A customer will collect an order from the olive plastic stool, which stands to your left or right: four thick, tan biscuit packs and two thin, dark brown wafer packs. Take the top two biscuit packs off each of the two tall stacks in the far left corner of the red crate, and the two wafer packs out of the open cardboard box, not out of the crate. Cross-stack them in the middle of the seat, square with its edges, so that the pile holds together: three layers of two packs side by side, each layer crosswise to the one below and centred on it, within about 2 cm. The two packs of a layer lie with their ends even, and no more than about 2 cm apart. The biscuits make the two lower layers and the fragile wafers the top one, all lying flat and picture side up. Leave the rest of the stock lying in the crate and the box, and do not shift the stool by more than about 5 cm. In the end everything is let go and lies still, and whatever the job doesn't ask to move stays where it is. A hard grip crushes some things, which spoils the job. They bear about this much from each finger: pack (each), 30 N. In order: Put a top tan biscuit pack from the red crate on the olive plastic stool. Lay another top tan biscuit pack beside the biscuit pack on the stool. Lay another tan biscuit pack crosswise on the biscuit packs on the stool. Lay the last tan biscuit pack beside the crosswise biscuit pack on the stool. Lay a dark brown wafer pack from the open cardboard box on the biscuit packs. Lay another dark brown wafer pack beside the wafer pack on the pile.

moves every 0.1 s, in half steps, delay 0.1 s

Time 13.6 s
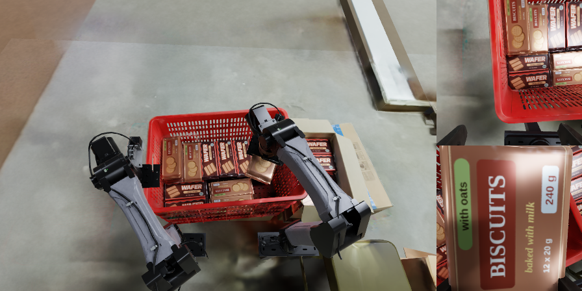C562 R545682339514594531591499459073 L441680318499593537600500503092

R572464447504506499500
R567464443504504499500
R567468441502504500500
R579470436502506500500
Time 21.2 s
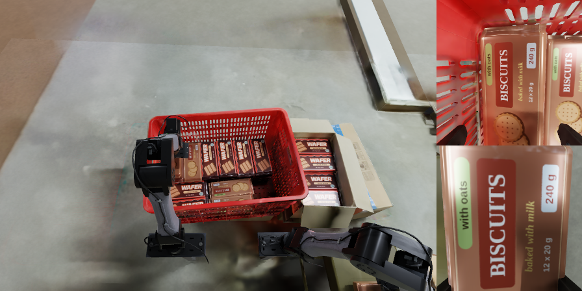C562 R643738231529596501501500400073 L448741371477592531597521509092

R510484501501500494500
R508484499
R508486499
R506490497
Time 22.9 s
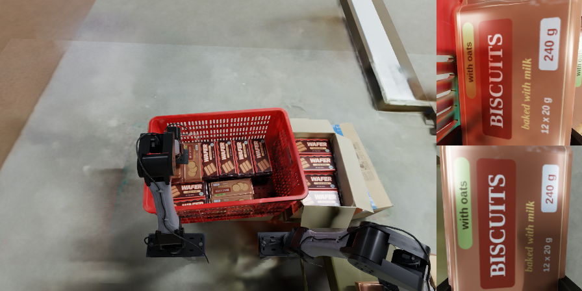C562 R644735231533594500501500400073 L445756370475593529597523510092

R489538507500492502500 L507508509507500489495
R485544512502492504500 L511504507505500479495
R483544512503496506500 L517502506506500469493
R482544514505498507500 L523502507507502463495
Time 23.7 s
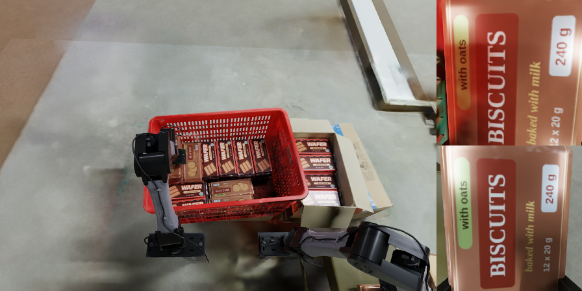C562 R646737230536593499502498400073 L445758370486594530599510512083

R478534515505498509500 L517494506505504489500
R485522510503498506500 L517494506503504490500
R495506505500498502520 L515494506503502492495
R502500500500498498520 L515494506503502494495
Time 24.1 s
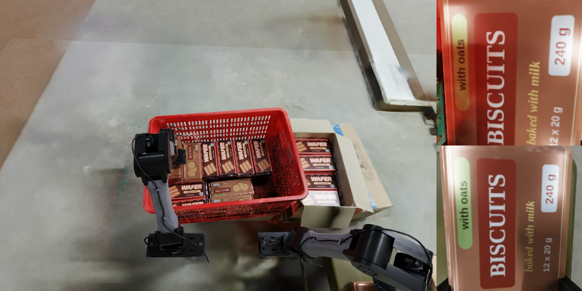C562 R643741232532595501502501400079 L445758370488594531599509512081

R500500500500498500513 L515494506503502494492
R496502502 L511494507503502494492
R494502503 L509494505501502496495
R494502503 L509494505501502496495
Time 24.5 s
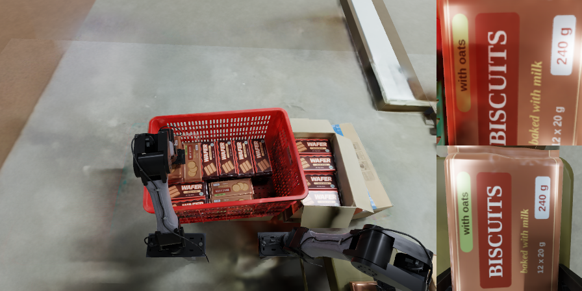C562 R644741231533594501503500400092 L446759370490594531599507512078

R494488503 L509478505502502498506
R494472503 L507464505
R494456501 L504450503
R498440498 L497438504
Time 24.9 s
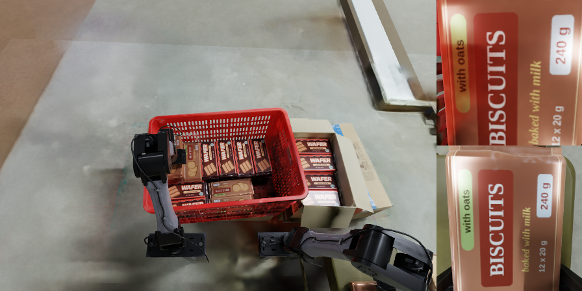C562 R643741232532595502503502400092 L448757369495595531599502510078

R502420498 L494432503503498508500
R503408496 L494432499503496510500
R494402515498498498500 L495436495501496510500
R484402534500494500500 L497438488501496510500
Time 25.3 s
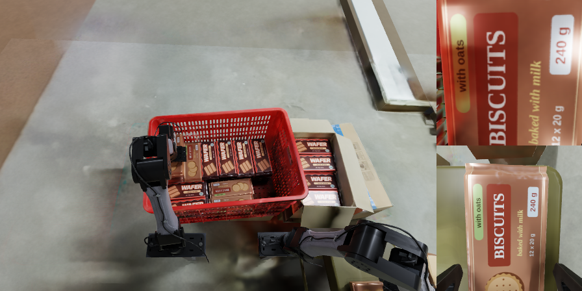C562 R644730231534594501503500400092 L450749370496594532600502509078

R475412543500492502500 L496446484499494510500
R469412570500488502500 L499430476499494510500
R462412596500486502500 L504412471499494510500
R457422604500486502500 L511406478499500510500
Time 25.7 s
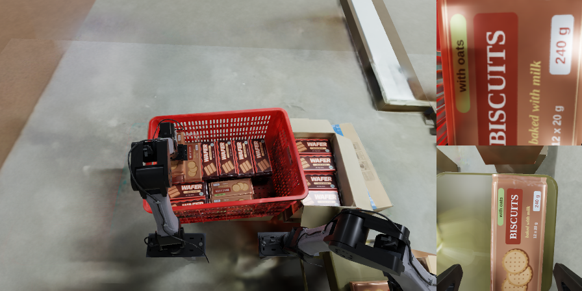C562 R642717239535594502510499400092 L453741367496595532600501508078

R450440601503490506500 L517410488499506510500
R443462590503496512500 L517422494497512510500
R451484561504502514500 L508442501497510510500
R451482559502504512500 L520444512503514510500
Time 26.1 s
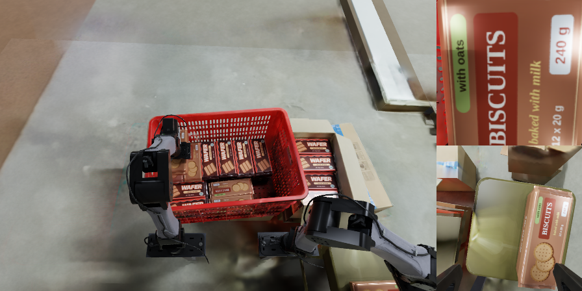C562 R638708254536593507520500402092 L458731364499595531600501503078

R451478561499504508500 L532448516505518509500
R447470575499500506500 L547446520505524509500
R454476554499502506500 L533448522507520509500
R456480548497506506500 L534452526509520509500
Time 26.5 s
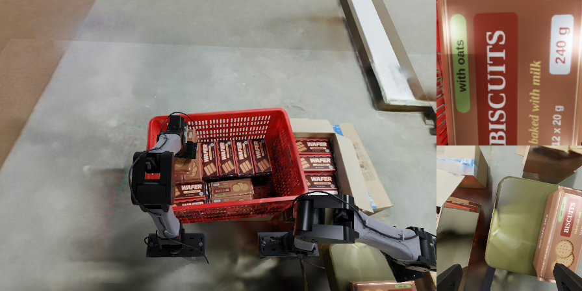C562 R634703266536593510525501403092 L466729364503596529600500491078

R454484554497506508500 L539456523509520509500
R450478569497502506500 L554458525509524509500
R456482548497504506500 L539462525509520509500
R457482542495508505500 L540468527509518509500
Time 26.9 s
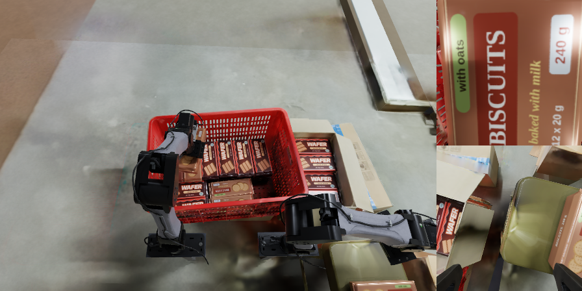C562 R630700277535593513530502405092 L476726365507595530598499479078

R456484548495508507500 L541476525507520509500
R453476562495504505500 L554480527507524509500
R463478541494506503500 L541484525507520509500
R468474536494510499500 L541496525505518507500
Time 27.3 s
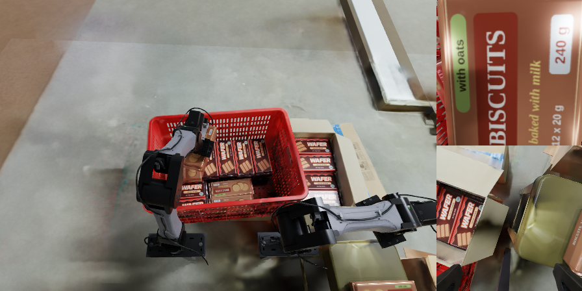C562 R625699288531594515534503406092 L485724367511594531595499468078

R471468542494510497500 L543504525503518510500
R469460558495506495500 L556506529503524510500
R479462539495508493500 L544500527505520509500
R480464535495512493500 L544500527505520507500
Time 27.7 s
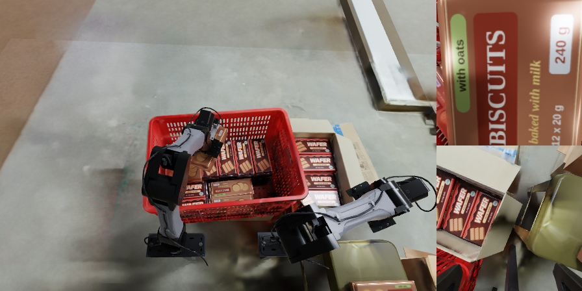C562 R620696299529594516539503408092 L494726367515595528591498458078

R479466539495512495500 L546504528507520507500
R475462556495508493500 L559508533507524507500
R483470538495510495500 L548506528507520507500
R484478536494512497500 L548506530507520505500
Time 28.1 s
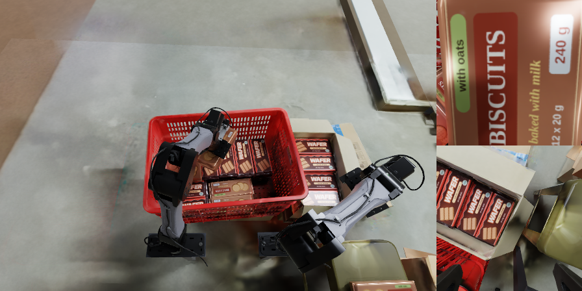C562 R616692310530594518542503409092 L503728367518595526585498448078

R483480540494510497500 L551506534509520505500
R479476557493506495500 L561512537509524507500
R487478540495508495500 L550510532509520507500
R489480538495510493500 L550514530509522505500
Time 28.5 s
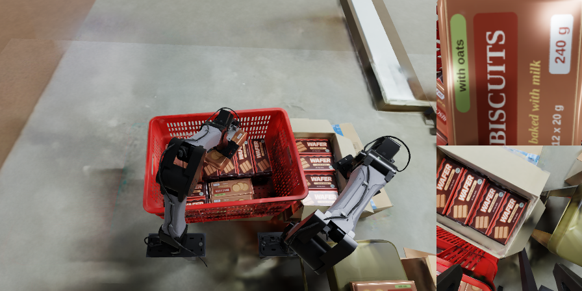C562 R611691320528594518546504411092 L512731369521595523579497439078

R487480544493510493500 L549516534509522505500
R481478561493506493500 L559522539511524505500
R489480544495508493500 L549516534510520503500
R491484537495510493500 L548520530510522503500
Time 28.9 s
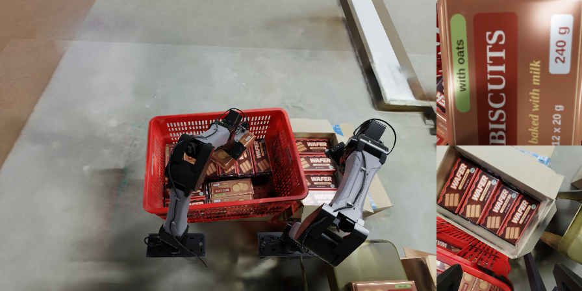C562 R607690331527594519548503412092 L520735369523595520572497431078

R489486544495508491500 L549524534510524503500
R484484565495504491500 L560532541512526502500
R490488546497506490500 L547526536510522503500
R493492543497508490500 L540534531510522503500
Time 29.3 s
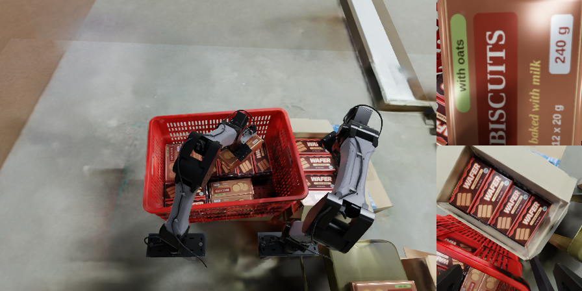C562 R603689341526595519551503414092 L527741370526595516564496423078

R493494543497508490500 L530538532510520501500
R493494555497504490500 L529544535512520500500
R492496549497504490500 L528544531512520500500
R501494526498506488500 L524526529512516500500
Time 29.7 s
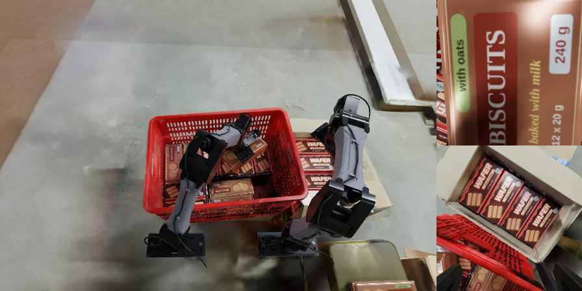C562 R600691349526595518553502415092 L530748371528595513557495418078

R506498517498508488500 L520518532512510500500
R508502515500508488500 L514514534514506500500
R510506519500506488500 L512518533514504500500
R511508521500506488500 L508522529512502502500
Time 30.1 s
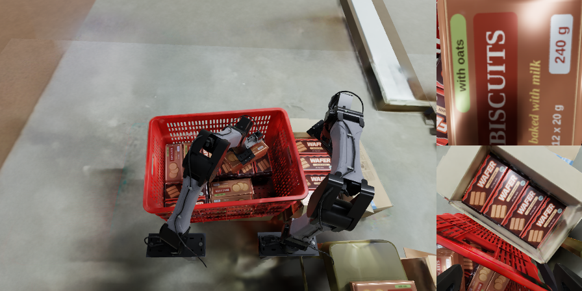C562 R598692352526595518553501415092 L531751371529595513554495416078

R510506519500506488500 L505524526510502503500
R510508517501506490500 L505526522508502503500
R510506515501506490500 L503524522508502503500
R510508515501506490500 L503526520509502505500
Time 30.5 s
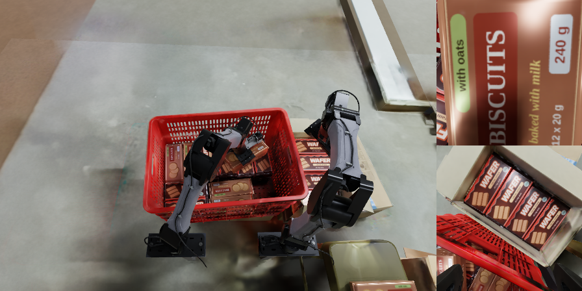C562 R598694354526595518554501416092 L532753372529595514554496416078

R510506513501506490500 L503522520509502505500
R509504509501506490500 L503518520509502505500
R511500505501508490500 L501512520509502505500
R510500501499508490500 L503510520509502505500
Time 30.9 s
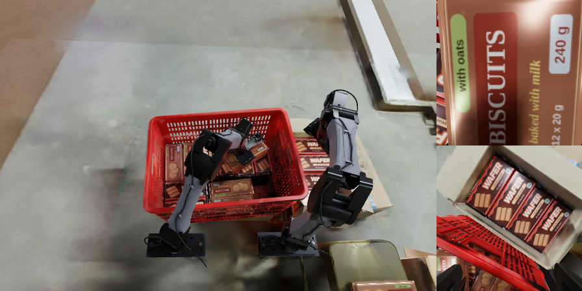C562 R598695356526595519554502416092 L532755372529595514553496416078

R510500499499506490500 L503510520508502503500
R510500499499506490500 L503510520508500503500
R510502499499506490500 L500506518508500503500
R510502497497506492500 L500500518506500503500
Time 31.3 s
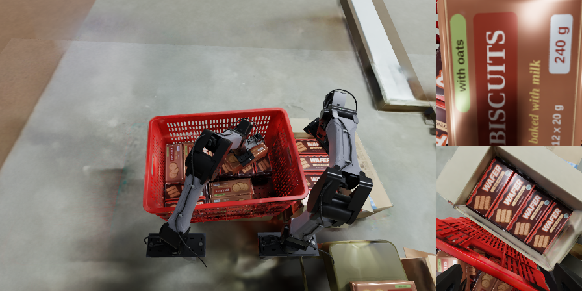C562 R598694356529594519553501415092 L532757372530595514553496415078

R506504497 L500494518506500503500
R503504496 L500496514506500503500
L495500505
L494504497
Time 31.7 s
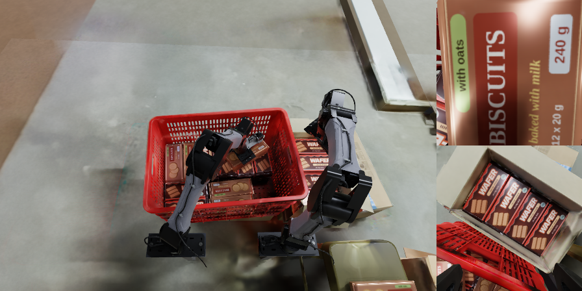C562 R599695356531593517551499414092 L533756375529594517552500415077

L495504495
L497504494
L497504494
L497502494
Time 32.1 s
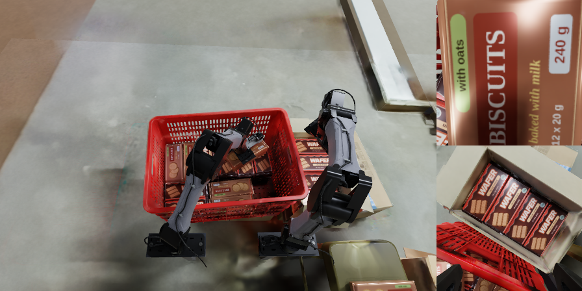C562 R599695356531593517551499414092 L532756375528594518552500415077

L497502494
L497502494
L497504494
L497502494
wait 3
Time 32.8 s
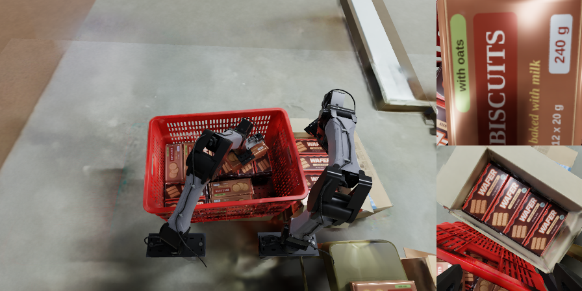C562 R599695356531593517551499414092 L532756374528595517552500415077

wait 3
L500512500504500503500
L498526500511500507500
L496534501509500507500
L497536504506500503500
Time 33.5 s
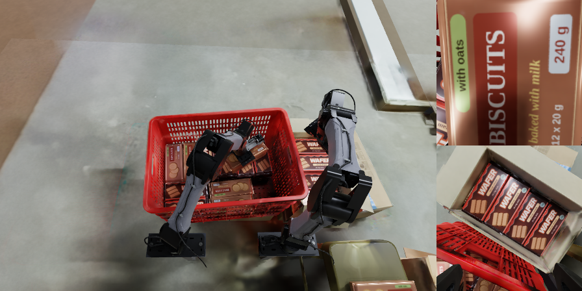C562 R599695356531593517551499414092 L532758373526595519552503414077

L497534510
L495532511
L493528507
L493524505
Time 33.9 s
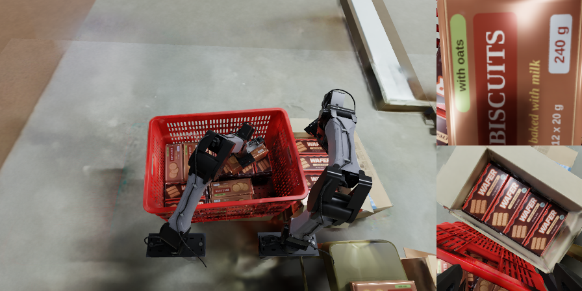C562 R599695356531593517551499414092 L533762374527594520552504414077

L493518505
L493516505
L492516503
L490516501
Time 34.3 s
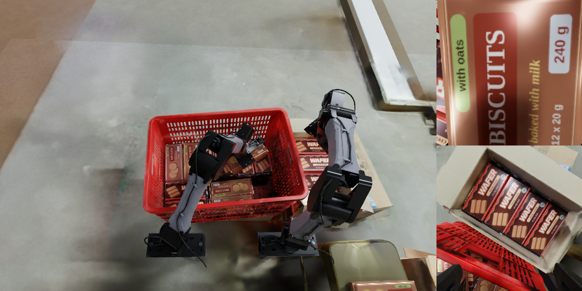C562 R599695356531593517551499414092 L533762374527594521552504414077

L492512501501498504515
L492508501501500504515
L494510497498500502509
L491510495
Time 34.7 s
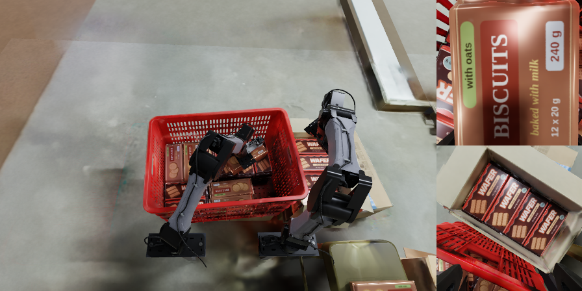C562 R599695356531593517551499414092 L533763375527594522552505414091

L493510493
L495508493
L497490492
L497470494
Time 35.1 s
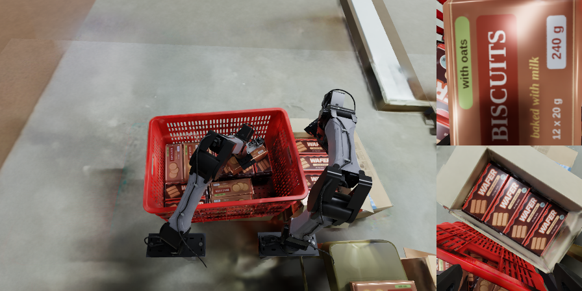C562 R599695356531593517551499414092 L533764374527594522551505414091

L497456494
L496440497
L500416498
L502390504
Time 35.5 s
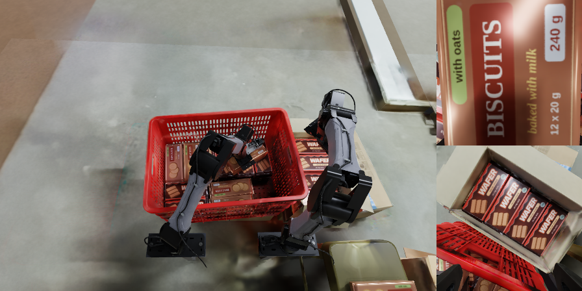C562 R599695356531593517551499414092 L532763373525595519551503414091

R488502503 L494368503506494497500
R479506507 L484362498506488497500
R473508507 L474370489504484498500
R469512510 L458386473500480498500
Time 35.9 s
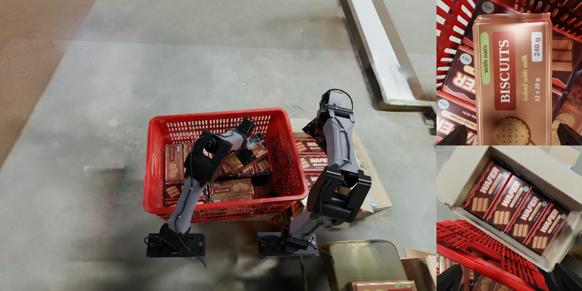C562 R596696357530594518553499415092 L532747373526594523552506415091

R467514510 L445402465496476499500
R463516511500504500500 L435406462496474499500
R475514507 L449420476498478498500
R473518509500506498500 L449418476500476498500
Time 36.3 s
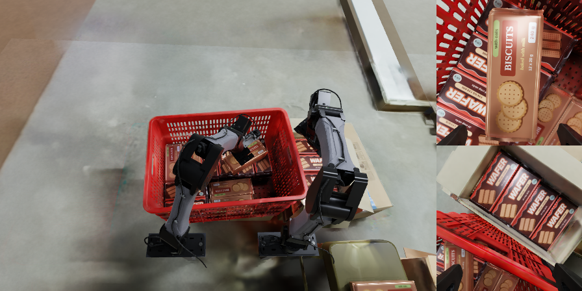C562 R589697358529594518554500416092 L524737368524594523559505419091

R467524512500508498500 L446418471498476498500
R456530516498506496500 L434414460498474498500
R470526516499508496500 L448424470500476498500
R472530518497508494500 L446424469500476498500
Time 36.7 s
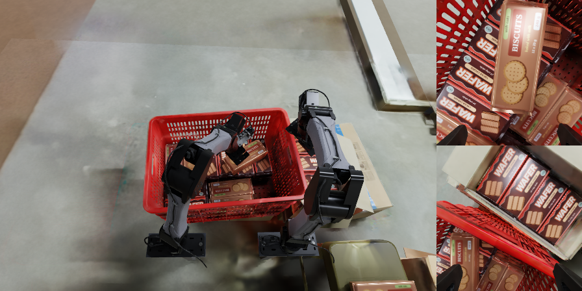C562 R581699359527595519555501417092 L517728365522594525566505425091

R472532518497510494500 L441428463498476498500
R460536521499508494500 L430422454498474498500
R472530520499508494500 L441432463500476498500
R474530521501508492500 L443432463500476498500
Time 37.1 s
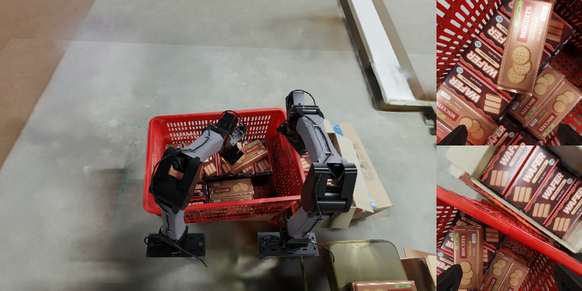C562 R573702361526595518555501417092 L510719361521594528572505431091

R472534522501510492500 L440436457498476498500
R463538525501508492500 L427432449496472499500
R472532522501508492500 L440438459498476498500
R475532523501508492500 L442440457498478498500
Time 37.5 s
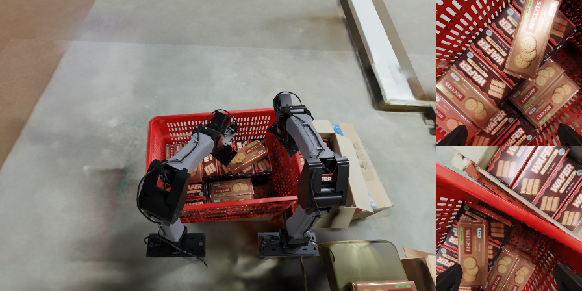C562 R565706363526595517555500416092 L502712356519594530578504438091

R473532526501508492500 L439442451498476498500
R463536529501508494500 L426438443496474499500
R473528528503508494500 L439446451498478498500
R474522534507508493500 L439446451498478498500
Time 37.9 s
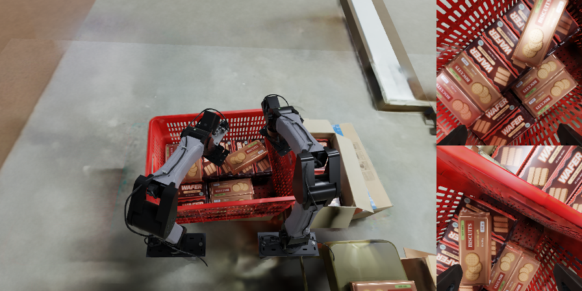C562 R559712363526595515555498416092 L494704352517593532583504445091

R470522536507508493500 L437452446496476499500
R461530539507506493500 L426446439496474499500
R470526534505506493500 L443452447496478499500
R474528534505506493500 L444454443496478499500
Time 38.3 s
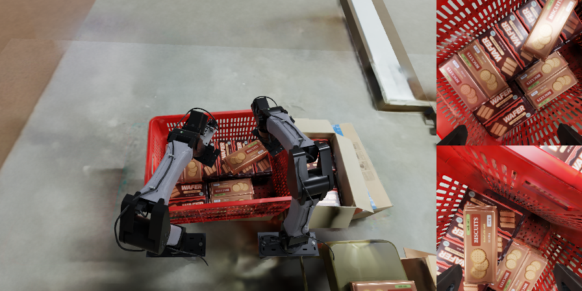C562 R552716365526595515555498416092 L485697347514593534588504453091

R472530536507508493500 L440456441496478499500
R463536539507506493500 L428444439498474496500
R472532532505506493500 L445450448499478496500
R474534532505506493500 L449450446499482496500
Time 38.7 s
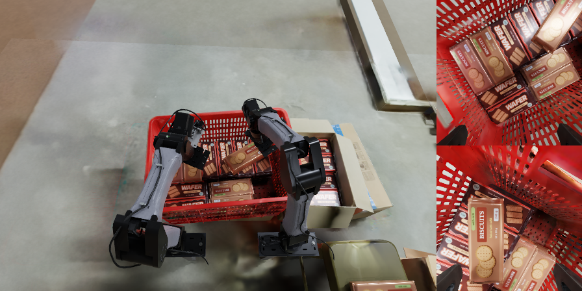C562 R545721368526596515554498416092 L475692342510594534593503464091

R476538533507508493500 L449446446499482496500
R468546536507506493500 L434436442501478496500
R475540529505506493500 L456440451503486496500
R477542529505506493500 L461444446503488496500
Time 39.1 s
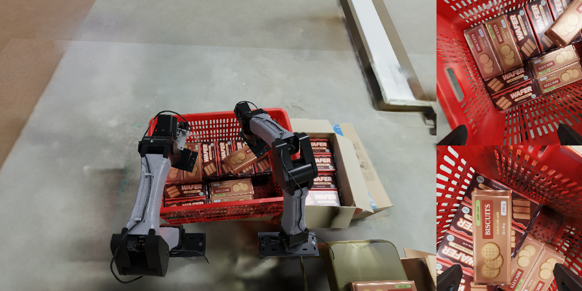C562 R540727369526596514554498416092 L464687336505594534597504476091

R480544531507506495500 L458448443501488494500
R474554534507504495500 L444444437503482494500
R481546529505504493500 L463448448505488493500
R485550528505504493500 L469454445505490491500
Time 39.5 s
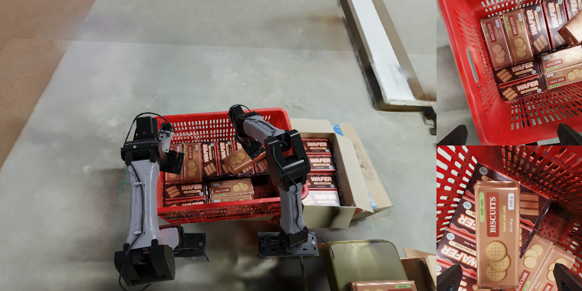C562 R535733371526596514553498416092 L454682331501594534599504487091

R491550527505504493500 L469460445503490492500
R493554527507504493500 L463460444505488491500
R493552525505504493500 L473460449507492493500
R497538523505504493500 L495464460507498493500
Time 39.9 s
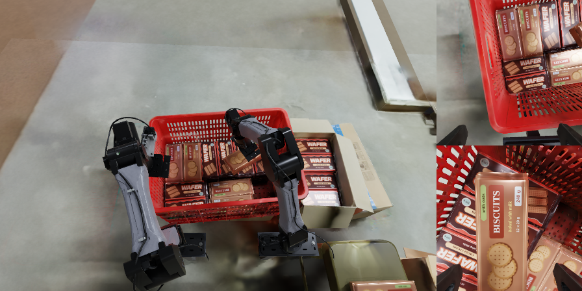C562 R533740372526596514553498415092 L445679325498594534600503497091

R501534520505504493500 L504478467507500493500
R503530520505504493500 L506486471507500495500
R504532518505504493500 L503492473507496495500
R506532515505502493500 L505496473507498495500
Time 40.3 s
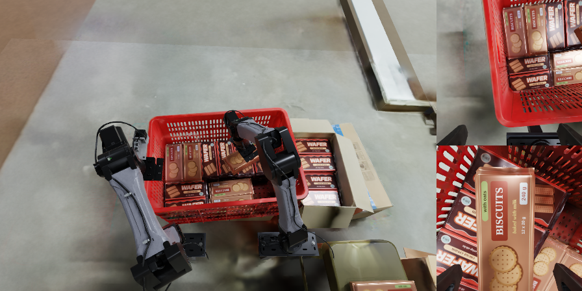C562 R532743373525596515553499415092 L441678322497594535600503499091

R506532513503502494500 L507502475505498493500
R507532509503502492500 L509502477505498493500
R511538505501502492500 L510500481507498493500
R510538503499502492500 L508498483507498493500
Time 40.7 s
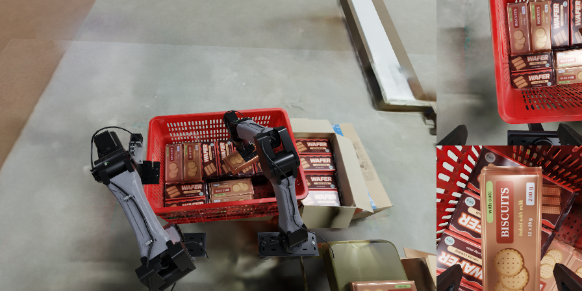C562 R532745375525595517552502415092 L440680320497594533600502502091

R512536500499502490500 L510494487507498495500
R514532496497502490500 L515492490507500495500
R514528496497502490500 L517492492509502495500
R514524498499502490500 L517490492509502495500
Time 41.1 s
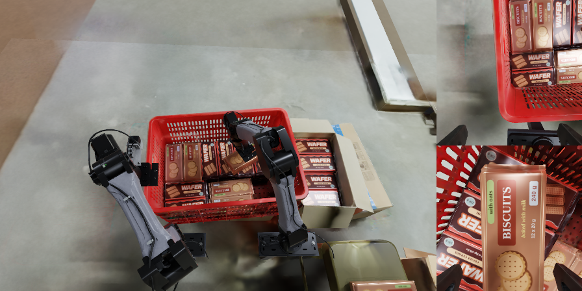C562 R532746375525595517552502415092 L439681319497594533600502504091

R514524498499502490500 L517490494510502497500
R514524498499502490500 L520488496510502497500
R512522497499502492500 L516490496508502497500
R508512499 L512496497
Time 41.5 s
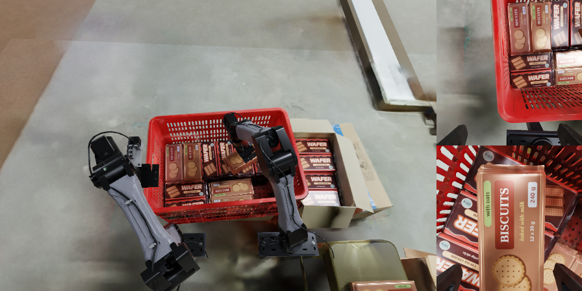C562 R533749374527595516552499415092 L440679318497593537600501503091

R504502501 L508502497
L504502498
hold
hold
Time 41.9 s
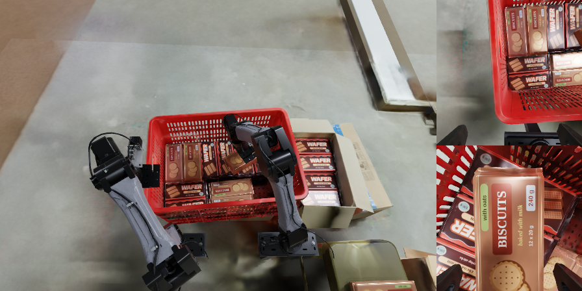C562 R533749375529594517552500414092 L441680318499593538600500503091

hold
R498512498498496500500
R496522497498492500500
R496534497498492500500
R496542497498494500500
R496544501
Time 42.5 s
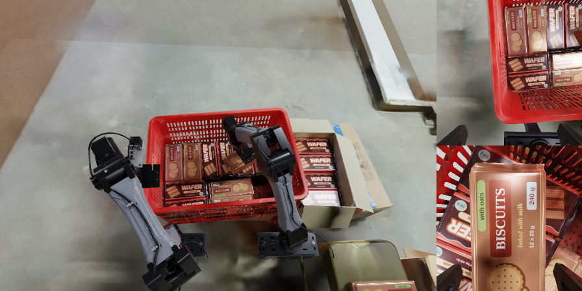C562 R533753374529594517552499415092 L441680318499593537600500503091

R496542502
R497538504
R497536504
R497530504
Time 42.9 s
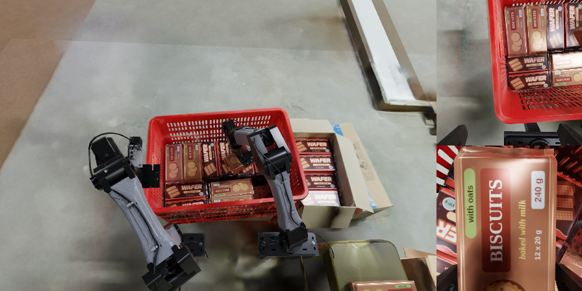C562 R533759374529594517552499415092 L441680318499593537600500503091

R498524502
R498514502
R498506502
R498504500498494500495
